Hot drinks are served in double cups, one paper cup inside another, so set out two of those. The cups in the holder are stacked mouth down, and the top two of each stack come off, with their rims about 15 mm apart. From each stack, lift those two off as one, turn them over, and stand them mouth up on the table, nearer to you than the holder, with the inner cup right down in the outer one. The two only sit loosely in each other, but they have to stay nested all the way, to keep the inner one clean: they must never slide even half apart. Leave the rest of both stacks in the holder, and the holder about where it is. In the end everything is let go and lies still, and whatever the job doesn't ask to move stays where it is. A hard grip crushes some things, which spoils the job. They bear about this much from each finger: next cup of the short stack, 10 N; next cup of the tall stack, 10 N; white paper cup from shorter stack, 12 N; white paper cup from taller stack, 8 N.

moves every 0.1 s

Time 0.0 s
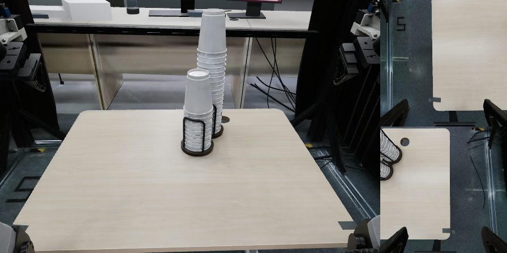C534 R592559380497588548600500506093 L413560371498588548600502501093

R493500509504497502500 L508504506503502498500
R486501517508493505500 L516508511506504497500
R478501526512490508500 L527512519510506495500
R471497531516487510500 L534509524514508493500
R472491528517488509500 L529503524515506493500
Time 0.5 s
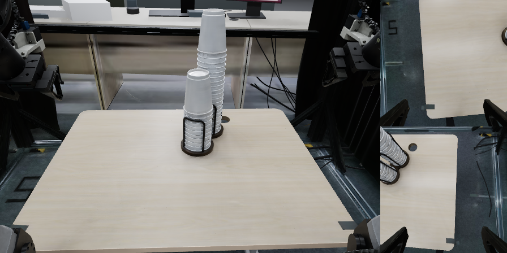C534 R589563386490585551599505511093 L420567374504587549600499495093

R472487528518487509500 L529501527517506492500
R471486528519487509500 L532502530518506491500
R472487526518487508500 L532502528517507492500
R471487527518486509500 L534501529518507491500
R470485528519486509500 L535499531520507490500
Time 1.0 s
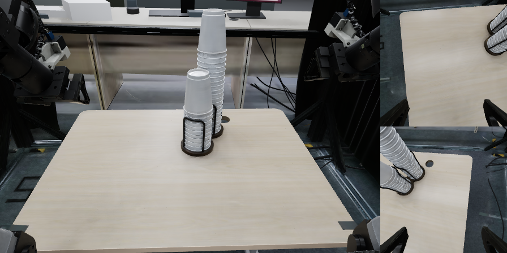C534 R580563397475574562596512525093 L433574382517578560598491484093

R472485526518486508500 L533498528519506490500
R470486526518485509500 L534497529519507490500
R470486528518485509500 L536495531521507489500
R471489526516486508500 L534494528519507490500
R470490528517485509500 L535494527520507489500
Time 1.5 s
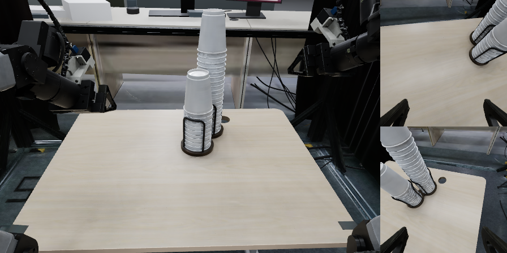C534 R571562406460560569590514540093 L446581389530567568595484473093

R469490529518484509500 L537493529521508489500
R472490525516486508500 L533495525518507490500
R469489526517485509500 L535496525518507490500
R467487526518484510500 L536495526519508489500
R472488521516486508500 L531494522517507490500
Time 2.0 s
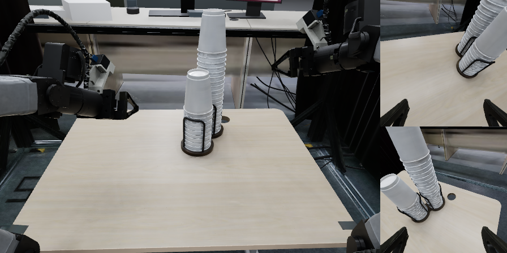C534 R562562416445545570582514555093 L459586396543553573590479462093

R471489522517485509500 L532495521517507490500
R468488523519483509500 L536493522519507489500
R473488517516486508500 L529491517517506490500
R471489517516485508500 L530493516517506490500
R470487518519484508500 L532490516519506489500
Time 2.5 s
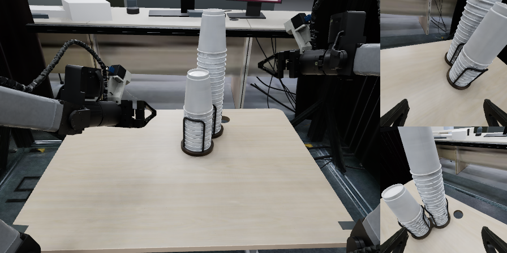C534 R553562425432528567572511568093 L470591402552539576585477453093

R465488522522482509500 L538493517521507488500
R463492522522481509500 L541497515520508487500
R464491519523481509500 L539493514522507486500
R466486515524482508500 L536486513523507485500
R474481509521486507500 L526481508520505487500
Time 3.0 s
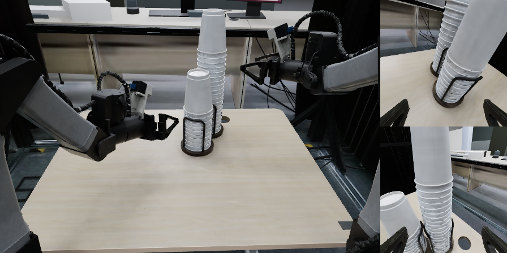C534 R541566435418509557557503582093 L485600407563522575578475442093

R478476507521488506500 L521479506519504488500
R480474505521489505500 L518478504518504489500
R481479505519490504500 L519485503516504490500
R483486504515491504500 L517488502514503491500
R486489501511493503500 L513483502512503492500
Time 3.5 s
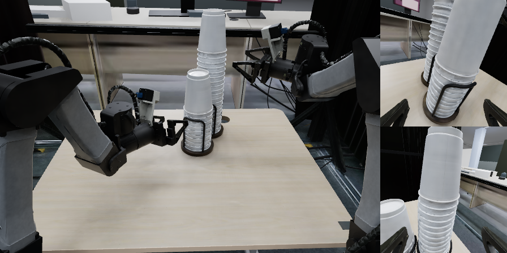C534 R535562438413495549549490587093 L491602408567508574573476436093

R488489501510494503500 L511480503512502493500
R488490501510494503500 L510480504512502493500
R487492502510494503500 L511486503511502493500
R487496503509494502500 L511491501509502494500
R487496502509495502500 L510491501509502494500
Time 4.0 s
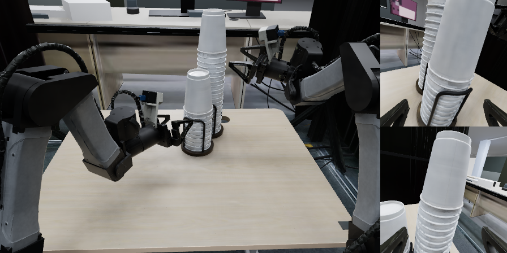C534 R532561439411488543545482588093 L495601408569499573571477433093

R490495501507496502500 L508487501508501495500
R493494500505497501500 L505486501507501495500
R494494499503497501500 L503487500506500496500
R495495500 L502489501505500497500
R495497500 L502492501504500498500
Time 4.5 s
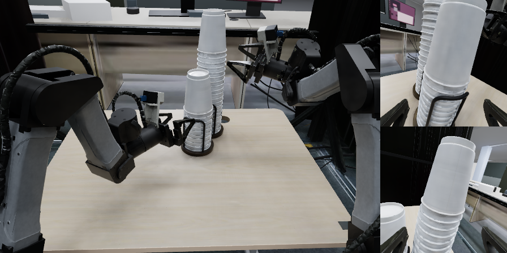C534 R531560439410485541543478588093 L496599408569494572569478431093

R495499501 L502493501503500498500
R496500500 L502494501503500498500
R497501500 L501496500
hold
hold
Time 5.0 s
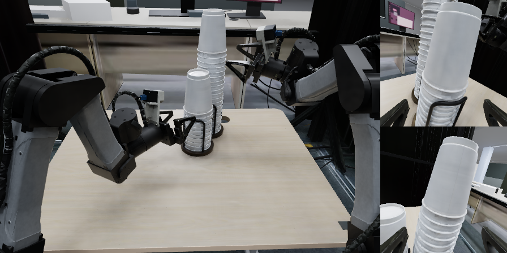C534 R530560439409485539542478588093 L497597409569491572569479431093

hold
hold
hold
R491497504 L507500507500500499500
R482495509499501500500 L514499514501500498500
R477495511 L518499517
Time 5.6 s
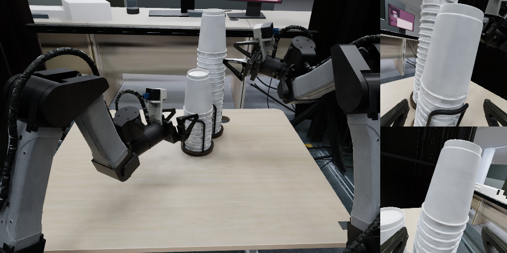C534 R528559439409484538540478589093 L498597410569489571569479430093

R478499513496502500500 L517500516501500498500
R484504514496503500500 L513503514
R488506516496504500500 L512506514499500499500
R490506515496505500500 L510507513
R490505513497504499500 L510507512498500500500
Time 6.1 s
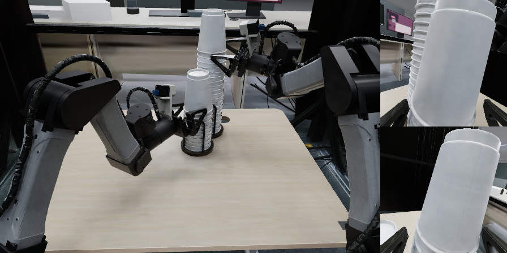C534 R519558443408485537539480590093 L505595417569483570567479429093

R493504510498504499500 L507506508
R495503509499504499500 L506507507497499501500
R495504509499504499500 L506508507497499501500
R495504509499503500500 L506508508497500501500
R494504509499503500500 L506509508496500501500
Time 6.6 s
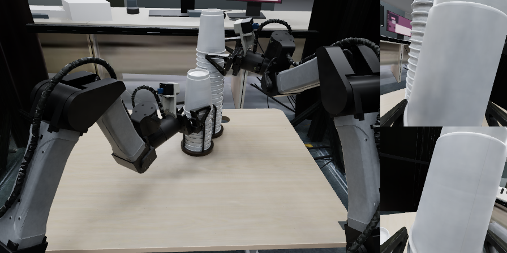C534 R515558444408485537540481590093 L507595419568482571567478429093

R494504508499503500500 L506509508496500502500
R495503507499503499500 L506508506497500502500
R498502506500503499500 L504509505497500502500
R500502506500503499500 L502510503497500502500
R501503505500503500500 L501509502497500502500
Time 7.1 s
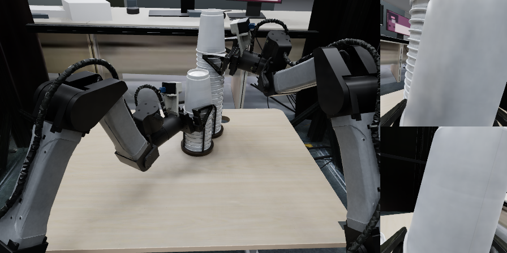C534 R514558445408486537540481590093 L509595421568482571567478429093

R501503505500503500500 L501508502497500502500
R501503505500503500500 L501508502497500502500
R501502504 L501506501
R501501502 L500504501
L500502501
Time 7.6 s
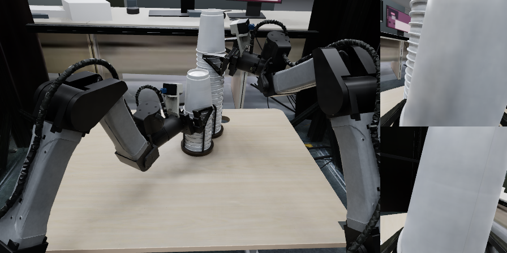C534 R514558447409486540542481589093 L509597421569485571568477430093

hold
hold
hold
hold
R500501500499500500492 L500499500500500500491
R500501500499500500492 L500499500500500500491
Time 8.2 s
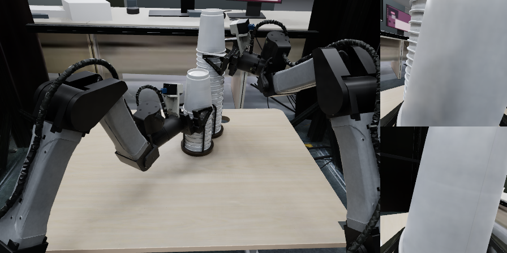C534 R514558447409486540542481589089 L509597421569486571568477430089

R500501500499500500495 L500500500500500500495
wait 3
R501496500 L500495499500500500507
R501492500 L500491500
R501482500 L500481500
R501471500 L500470499
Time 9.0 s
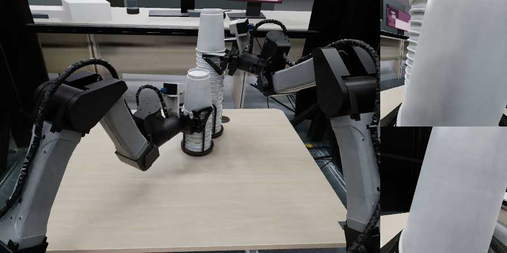C534 R514559447409486540542482589087 L509597421569486571568477430088

R501471500 L499471499
R502472498 L499472499
R502475496503500501500 L499478498503500498500
R502476495504500501500 L499482498503500498500
R503475495504500501500 L499481498503500498500
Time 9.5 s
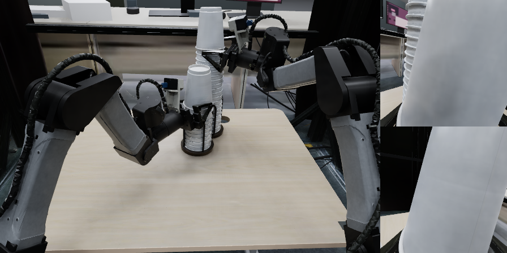C534 R513557448409489540541484590087 L509594421569489572568476431088

R503476495504500501500 L499481498503500498500
R502478495505500501500 L499482498504500498500
R502485497504500501500 L499485499503500498500
R501494499 L499491499
R501501500 L500496500
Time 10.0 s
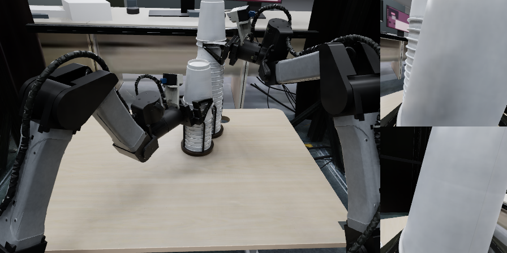C534 R513551447409486540542481589087 L509590421569487571568477430088

R500503500 L500498500
R500503500
R500503500 L500498500
R500503500 L500498500
R499504500
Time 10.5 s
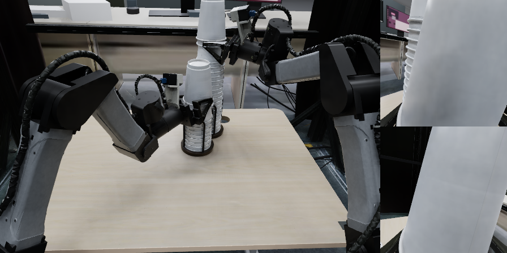C534 R513550447409486539542480589087 L509590421569486571568477430088

R499505500
R500505501
R500505501
R500505501
R499505501
R500490501 L500484500
R500475501 L500469500
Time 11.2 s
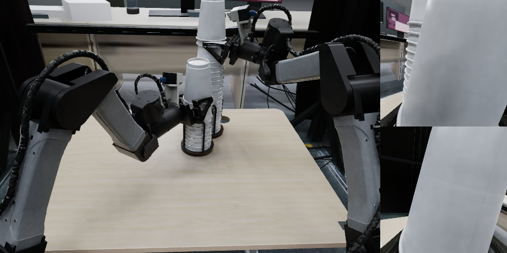C534 R513550447409486539542481589087 L509588421569485571568477430088

R499451501 L499448500
R500431500 L499435500
R504431493494500501500 L494446496492502501500
R509443487487499502500 L489465492484505501500
R513462481478498503500 L484491490474507501500
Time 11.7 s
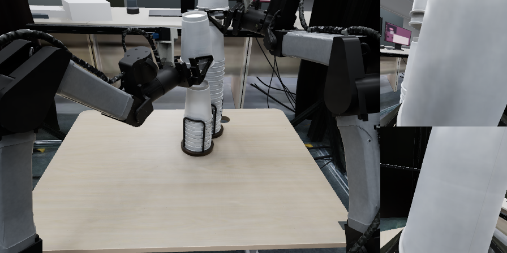C534 R514528446409485539541484590087 L507557418569479569565475428088

R518471479474498505500 L480506491468508501500
R521478476471499506500 L481514491465509500500
R522482473471498506500 L483516489465509500500
R520489472470498506500 L485518488465509499500
R518494474470498506500 L485519487465509499500
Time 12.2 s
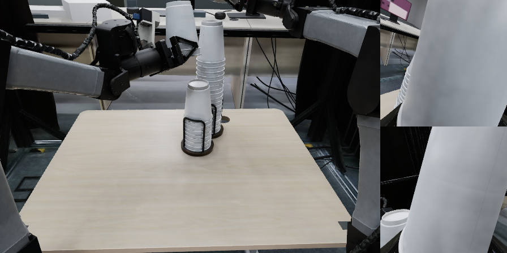C534 R521520438410491543541516590087 L498553414574499567558451435088

R517502476469498506500 L486522487464508499500
R516506477469498505500 L487523487464507498500
R515511477470498505500 L488525486464506498500
R514513477470499505500 L489527485464506498500
R513515476471499506500 L489528484465506498500
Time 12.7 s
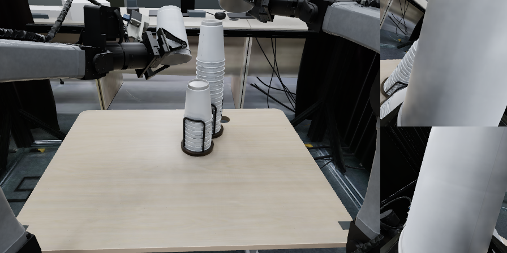C534 R528524431411500545539550577087 L492555411579519559552428454088

R511516477471499506500 L489527483465505498500
R510518478472498506500 L490528482466505497500
R510519479472498506500 L490527482466504497500
R509522478472498506500 L491528482466504497500
R508523478472498506500 L491528482466503497500
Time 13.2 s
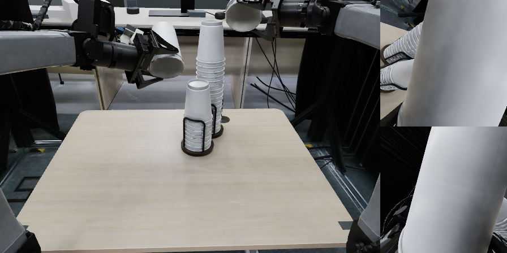C534 R532534425411510545535577553087 L488560406582534547547414480088

R506523477473498506500 L492531482465503496500
R505523477473498506500 L493535483464503497500
R505524477473498506500 L494538484463503497500
R505524477474497506500 L494539484463503496500
R504525477474497506500 L494538482462502496500
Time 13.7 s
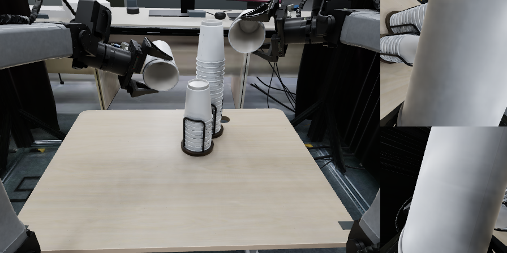C534 R534546418411518541530593523087 L485566401584543533543410510088

R503525476474497506500 L494536482462502496500
R501526476474497507500 L494533482463502495500
R501525475474497507500 L495532481463502495500
R501525475474496507500 L495533480463501495500
R500524476474496508500 L495532481462501494500
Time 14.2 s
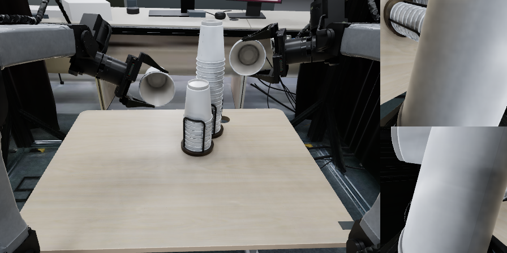C534 R534560411409525534523597489087 L483574397586548517539417540088

R499524475474496508500 L496530481462501494500
R498525475474496508500 L495529481462501494500
R498523475474495508500 L496528480462501493500
R498522475474495508500 L497527480462500493500
R497524476474495509500 L497525480462499493500
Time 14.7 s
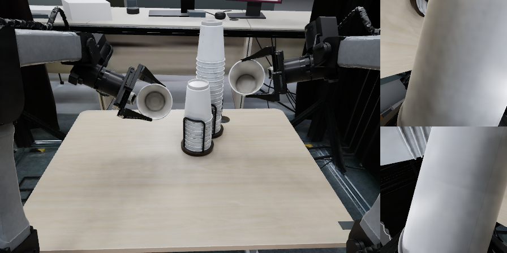C534 R533571403407528524516590459087 L481582393588547501535434566088

R497528477472495509500 L497524481461499493500
R496530478471495509500 L497522481461499492500
R496530480471495509500 L498522482460498492500
R496531480470496509500 L498521481460497492500
R496531480469496509500 L498519481460497492500
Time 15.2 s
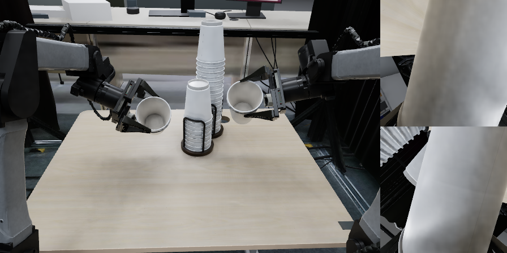C534 R532583396405528513512573433087 L481589390591540488531457585088

R495530480469496510500 L498517482460496492500
R495528480469496510500 L498517483459495492500
R495528479469497510500 L499516484458494493500
R495526479469497509500 L499515484457494493500
R496526479469498509500 L498517484456494493500
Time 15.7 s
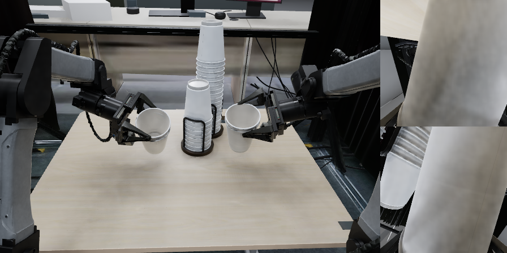C534 R531595390403525505508547412087 L480595387593530480526484595088

R496524481471498509500 L498517484457493494500
R497518483476498508500 L498512486463494495500
R497514487482498507500 L498511487470495496500
R497511489487498507500 L498513489473495496500
R497511489489498507500 L498516490475495497500
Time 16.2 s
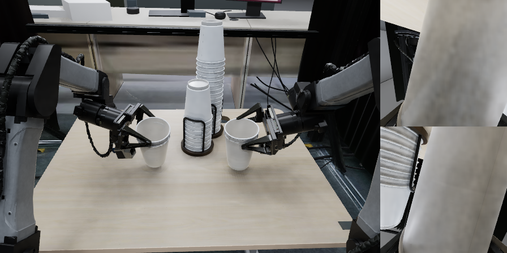C534 R531602386403522501506528404087 L480599385595523477523502597088

R497511491490498506500 L498517490476496497500
R497507493492498506500 L498514492478496498500
R498506493494498506500 L498514493480496498500
R498506493495498506500 L498513492481496498500
R498508493495498506500 L498514492482497498500
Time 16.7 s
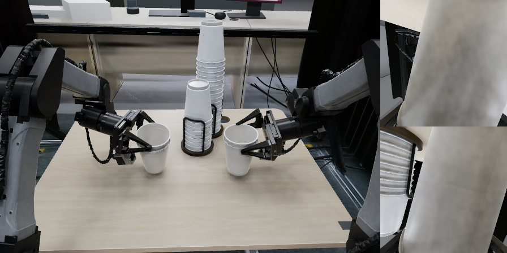C534 R531606385402522500506525403087 L480602385595522477522507597088

R498508493495498506500 L498515493482497498500
R498505493495498506500 L498513493482497498500
R498502493495498506500 L498510493483497498500
R498499493495498506500 L498507492483497498500
R498499493495498506500 L498507492483497498500
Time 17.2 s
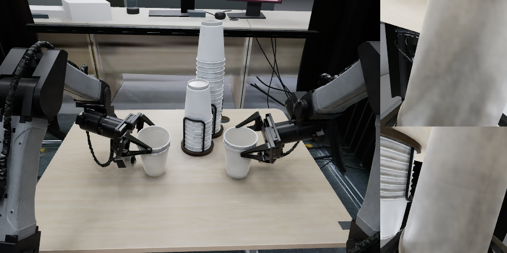C534 R531607385402520500506525403087 L480605385595520477521510597088

R498500494495498505500 L498505492484497498500
R499499495497499503500 L499502492487498499500
R499499497 L500502491490500501500
R499498498 L500502493493501502500
R499498499 L500501495495501502500
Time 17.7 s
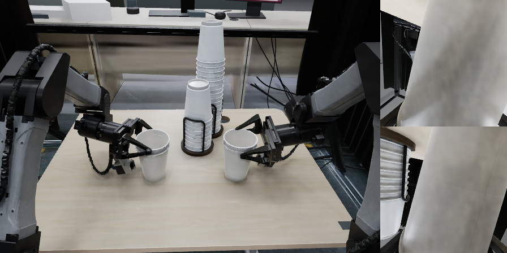C534 R530608383401517498506521402087 L480605384596515478518520596088

L500501496497501502500
L500501497
hold
R500498500
R500498500
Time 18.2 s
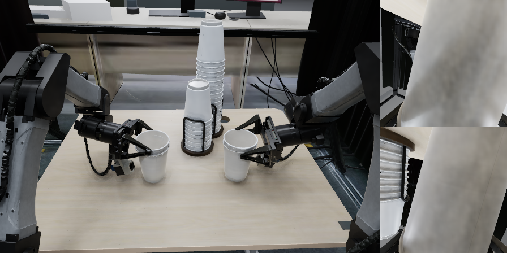C534 R530608383401516498506521402087 L480605383596515478518522596088

hold
hold
R500498501
hold
hold
hold
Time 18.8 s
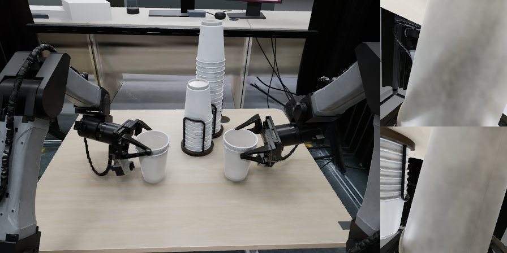C534 R530607383401516498506521402087 L480605383596515478518523596088

hold
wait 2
R500500501500500500507 L500499500501501500514
R500500501500500500507 L500499500501501500505
R500500501500500500505
L501496504
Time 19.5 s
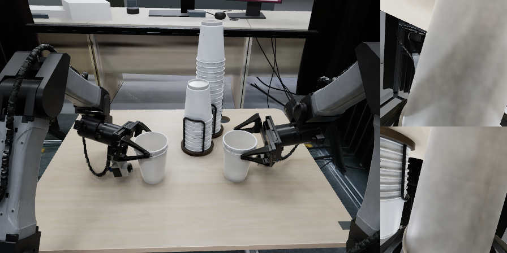C534 R530607383401516498506521402093 L479607382595519476520524595092

L502495505501498497500
L502495505501498497500
R506500501500502500500 L496495506501496497500
R512500501500503500500 L490496508502495497500
R523499500500507500500 L479495508501492498500
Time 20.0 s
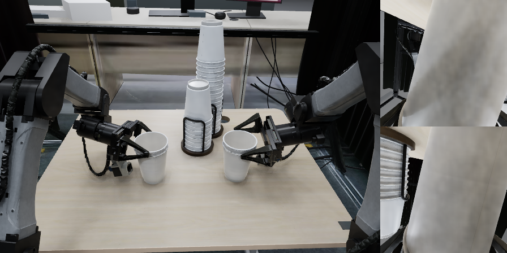C534 R531607383401516499505521402093 L478606382596518477518523596092

R532497499501510500500 L470494507501489498500
R537494495501513500500 L465491504500488498500
R534495490500513500500 L467487500501489499500
R528497488499511500500 L473483499502491499500
R520499492499508500500 L482485497502494499500
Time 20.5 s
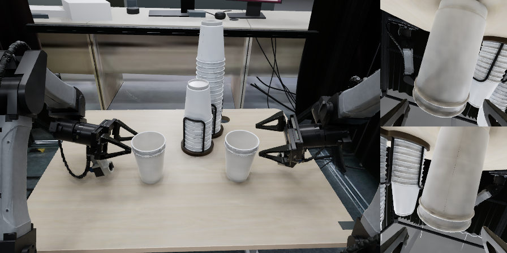C534 R543603382402516514490524403093 L465605385598517491505523597092

R522494491498509500500 L481480495502493499500
R525487488497510500500 L477476492501492499500
R520490488497508500500 L481478493501493500500
R511497491497505500500 L489483496501496500500
R503506493496502501500 L498492496
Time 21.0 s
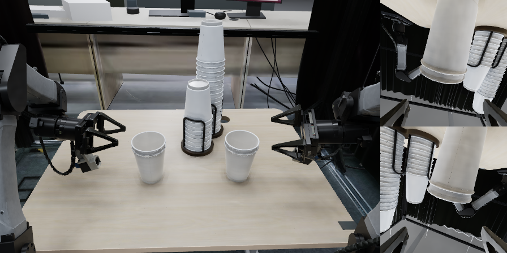C534 R550597381404516524481525405093 L458599384599517500497521598092

R502509494496501501500 L501497496
R502507496 L501497496
R502506497 L501498497
R501506497 L501498497
R501505498 L500497498
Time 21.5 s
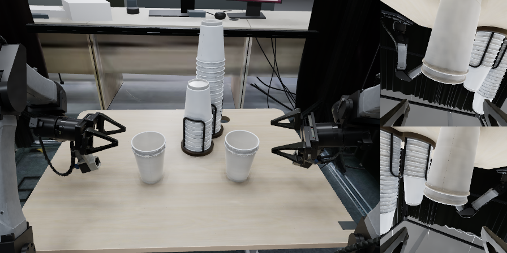C534 R549599380404517523480522404093 L458599384599516500497522597092

R502504499 L500497498
R502502501 L500498499
R501502501
hold
hold
